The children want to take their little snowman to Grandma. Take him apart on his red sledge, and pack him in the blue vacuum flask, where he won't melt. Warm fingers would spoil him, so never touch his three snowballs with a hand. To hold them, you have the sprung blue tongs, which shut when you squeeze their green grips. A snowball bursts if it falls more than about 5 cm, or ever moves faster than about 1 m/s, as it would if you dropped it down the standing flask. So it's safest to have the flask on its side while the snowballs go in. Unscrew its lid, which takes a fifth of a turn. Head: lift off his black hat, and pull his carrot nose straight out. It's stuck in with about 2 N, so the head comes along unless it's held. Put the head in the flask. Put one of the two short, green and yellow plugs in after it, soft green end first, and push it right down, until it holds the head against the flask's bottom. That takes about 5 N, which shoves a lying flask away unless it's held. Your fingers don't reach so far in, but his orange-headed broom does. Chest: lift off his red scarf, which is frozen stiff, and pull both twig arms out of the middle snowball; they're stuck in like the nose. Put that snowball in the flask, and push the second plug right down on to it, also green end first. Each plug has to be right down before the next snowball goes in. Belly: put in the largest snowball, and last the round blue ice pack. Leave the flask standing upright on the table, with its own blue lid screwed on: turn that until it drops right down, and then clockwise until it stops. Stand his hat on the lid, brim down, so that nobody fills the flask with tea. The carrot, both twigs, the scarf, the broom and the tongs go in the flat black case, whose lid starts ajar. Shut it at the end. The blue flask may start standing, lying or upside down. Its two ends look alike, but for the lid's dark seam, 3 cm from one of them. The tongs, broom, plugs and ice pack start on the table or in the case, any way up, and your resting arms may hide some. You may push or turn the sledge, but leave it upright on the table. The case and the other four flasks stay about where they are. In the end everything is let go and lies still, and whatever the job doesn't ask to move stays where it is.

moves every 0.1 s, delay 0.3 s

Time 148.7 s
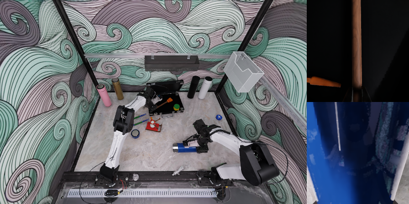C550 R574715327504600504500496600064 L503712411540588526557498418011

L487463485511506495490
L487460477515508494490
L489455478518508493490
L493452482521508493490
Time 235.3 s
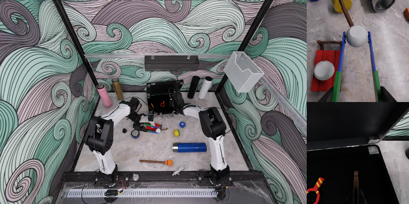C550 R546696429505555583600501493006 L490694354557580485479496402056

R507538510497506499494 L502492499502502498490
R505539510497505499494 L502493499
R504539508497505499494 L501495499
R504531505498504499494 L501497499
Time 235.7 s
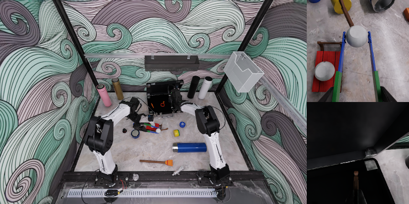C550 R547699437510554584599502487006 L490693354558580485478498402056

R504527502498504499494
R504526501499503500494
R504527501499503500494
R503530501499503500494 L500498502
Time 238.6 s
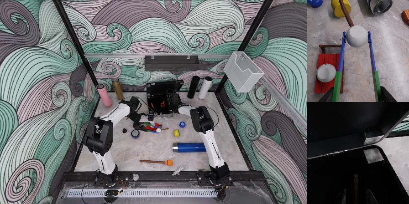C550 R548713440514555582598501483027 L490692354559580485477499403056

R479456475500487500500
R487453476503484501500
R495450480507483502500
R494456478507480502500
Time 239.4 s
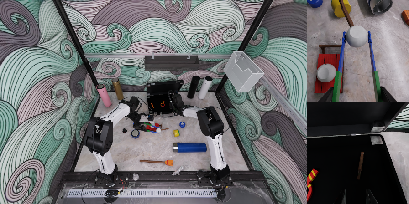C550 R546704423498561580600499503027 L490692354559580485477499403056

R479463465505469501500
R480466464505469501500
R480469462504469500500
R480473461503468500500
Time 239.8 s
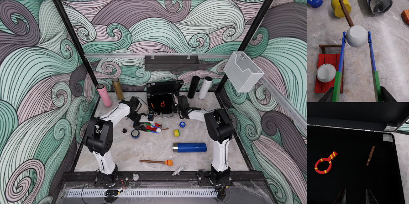C550 R543697412479561577596499527027 L490692354559580485477499403056

R480476458502468499500
R482480455501467499500
R483483453500467499500
R483485451500467499500
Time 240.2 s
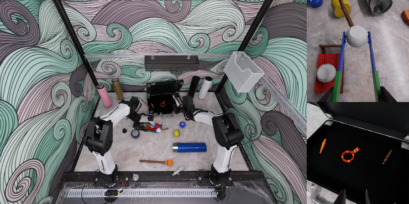C550 R539690403458559569585499552027 L490692354559580485477499403056

R483487450500467499500
R483488448499467500500
R484488448499467500500
R484487446499467500500
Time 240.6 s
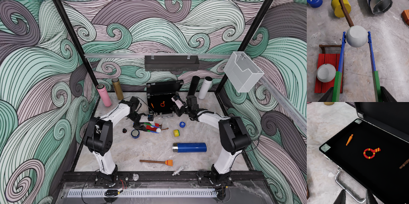C550 R535686392442560555568498574027 L490692354559580485477499403056

R483485446499467500500
R483481447500467501500
R484478449501467502500
R485477447500467502500
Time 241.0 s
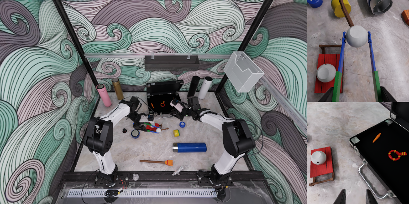C550 R532686379430562535545500590027 L490692354559580485477499403056

R486478448500468502500
R488481456499474502500
R490488459498478502500
R491494462497480502500
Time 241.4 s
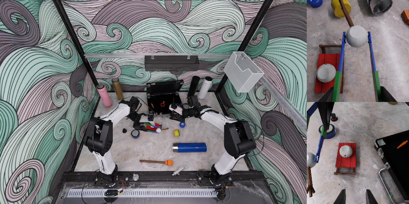C550 R529682369424563515519499598027 L490692354559580485477499403056

R491497465497482502500
R492496471497485503500
R493499476497488503500
R494501480496490503500
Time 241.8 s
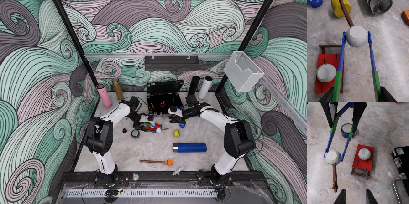C550 R527680360423563502502498600027 L490692354559580485477499403056

R493502482496491503500
R493503483496492503500
R493503483496492503500
R494502483496492503500
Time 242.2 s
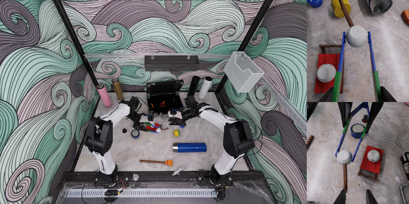C550 R526682357423563497494498600027 L490692354559580485477499403056

R494501484496494502500
R495499485496495502500
R495498486496496503500
R496498487496496503500
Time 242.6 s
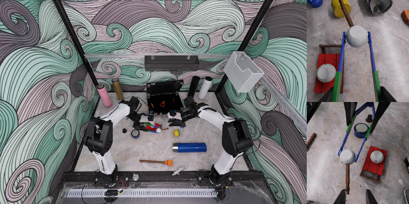C550 R526683356423563494490497599027 L490692354559580485477499403056

R496498487495496502500
R496498487495496502500
R497498488495497502500
R498498492497498502500
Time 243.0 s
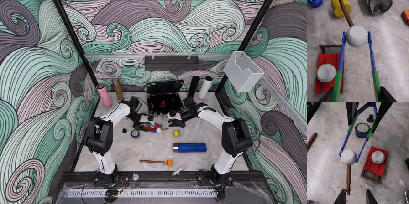C550 R525683356422563494489497599027 L490692354559580485477499403056

R499499496
hold
hold
hold
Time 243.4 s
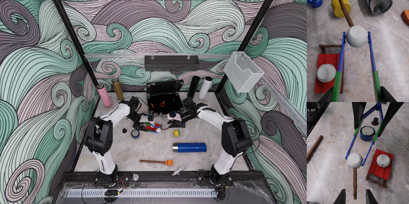C550 R524683353421561489487500599027 L490692354559580485477499403056

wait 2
R496509500503499502500
R492516499506498504500
R489519500507498505500
R487514504508499505500
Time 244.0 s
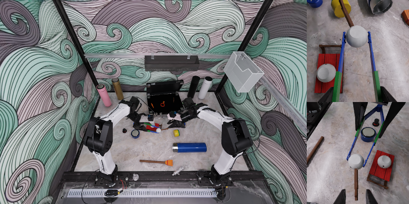C550 R524683352421561489486501599027 L490692354559580485477499403056

R487509508508500505500
R489507508507501504500
R492504508505501503500
R493503507504501503500
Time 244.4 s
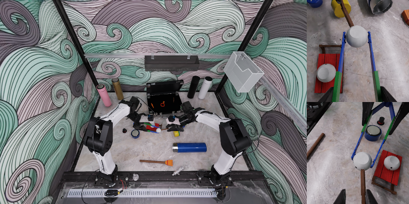C550 R522690350420559489483496598027 L490692354559580485477499403056

R493504507503501502500
R493505505
R492506504
R494505504
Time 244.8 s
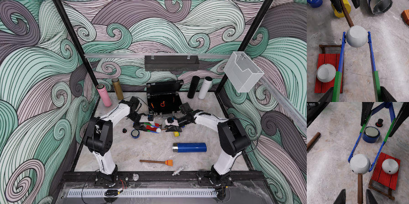C550 R520692350419557491483492598027 L490692354559580485477499403056

R496503504
R498501505
R499500505
R499500505
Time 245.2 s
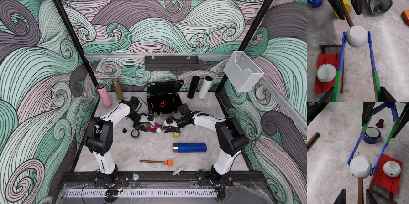C550 R518693350418557490482492598027 L490692354559580485477499403056

R499500505
R500500504
R500501503
R500501502
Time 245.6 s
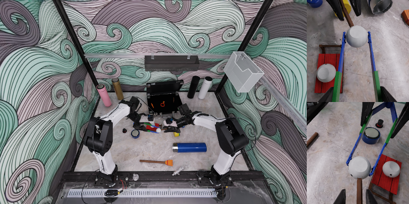C550 R518693351418557491483491598027 L490692354559580485477499403056

R500501502
hold
hold
hold
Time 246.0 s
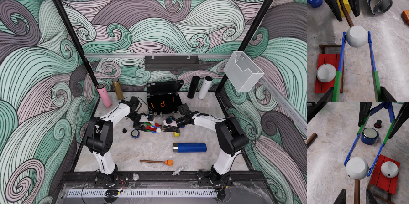C550 R518693351418556491484491598027 L490692354559580485477499403056

hold
R501500500500500500472
R501500500500500500472
R501500500500500500490
R501500500500500500494
R501500500500500500494
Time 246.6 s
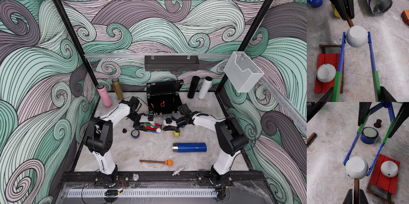C550 R518693351418557492484491598006 L490692354559580485477498403056

R501500500500500500494
R503498501500501499494
R505497503
R507495504502501498494
R507493504502501498494
R509491506503502498494
R510490508504502498494
R510489508504502498494
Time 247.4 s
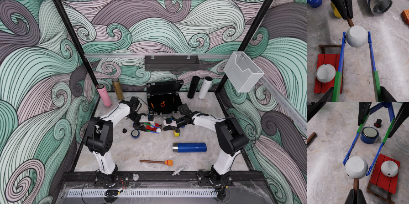C550 R518693351418557491483491598006 L490692354559580485477498403056

R510488508505502497494
R510488508505502497494
R510488508505502497494
R511486507504501500494
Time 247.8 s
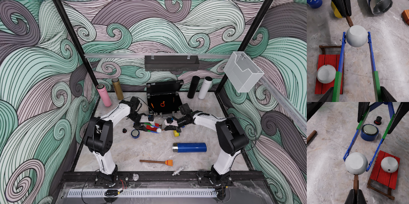C550 R520694352419558492484492598006 L491692354559580485476499403056

R511484506504500502494
R507481504504499504494
R505481502504498504494
R505481502505498505494
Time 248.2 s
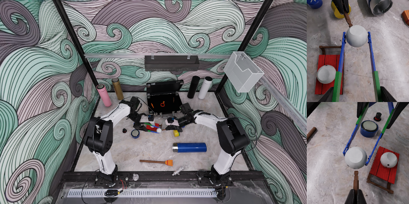C550 R523694353421560493486493599006 L491692354559579485476499403056

R505481503504498505494
R505483503504499504494
R504485502503498504494
R504488502502498504494
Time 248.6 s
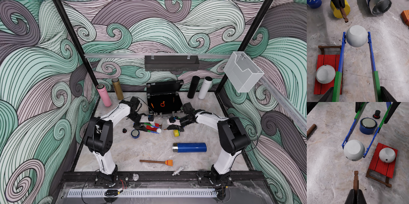C550 R525694353421560493486492599006 L491692354559579484476498403056

R504489502501498504494
R502490503501499504494
R499493502501499502494
R496496501501500501494
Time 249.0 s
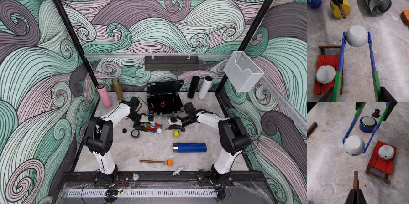C550 R527694354421560493485492599006 L491692354559579484477498403056

R495499501501500500494
R497500502
R497500501
R498500500
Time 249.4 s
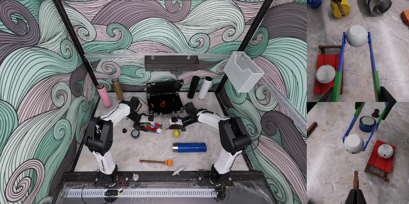C550 R528694354420560494486491599006 L491692354559579484477498403056

R498499500
R498500500
R498500500
R498499500
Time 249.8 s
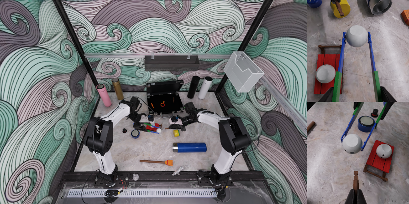C550 R528694354420560494486491599006 L491692354559580485477498403056

hold
hold
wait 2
R500501513500502500494
R501503526499504499494
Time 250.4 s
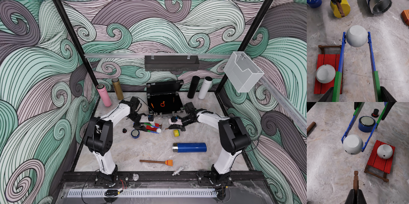C550 R527694354421560494486491599006 L491692354559580485477498403056

R502504538499507499494 L503506491500498498490
R505503544499508499494 L507513483500496496490
R507503545498509499494 L510519473499494494490
R508503546498509499494 L514518471500492491490
R507504544497508499494 L519515473501492489490
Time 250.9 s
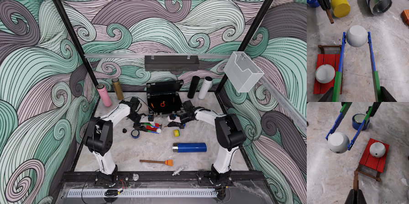C550 R526696363421561496489493599006 L490694352559579485478498402056

R507504542496508499494 L521513476502492487490
R508504542496508498494 L522513478502492486490
R509505541495509498494 L522513478502492486490
R509505541495509498494 L522513477501492486490
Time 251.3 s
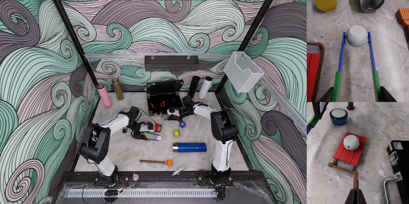C550 R527697378421561502497493600006 L491702340563577488486496401056

R509506541495509498494 L523511478502492485490
R509506541495509498494 L525510482502492486490
R509507541495509498494 L528509485503492486490
R509506539494509498494 L531504495503494488490
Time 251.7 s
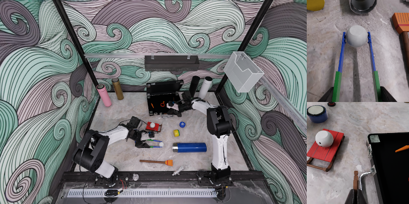C550 R528699392422563506505496600006 L495710330569572492493495400056

R510506535494508499494 L529500503504495491490
R509506525495506499494 L523498510504496493490
R509510517495505499494 L514499508504497496490
R508513512495504499494 L508499506503498497490
